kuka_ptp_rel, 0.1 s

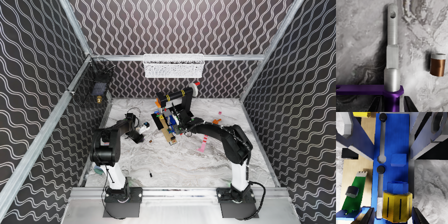R joints 39 116 82 -24 4 11, 398 -2 70, 46 27 -85, 46 -89 -4, 44. L joints -1 104 60 -37 15 42, 336 254 22, 14 -26 -96, -70 -71 9, 28. Camera -125 62 900, 63 0 -78, 0 -100 0

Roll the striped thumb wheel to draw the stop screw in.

R: PTP_REL {A1 -1.54, A2 -0.14, A3 -0.97, A4 1.65, A5 -4.03, A6 1.30}
L: GRIP(28.1)
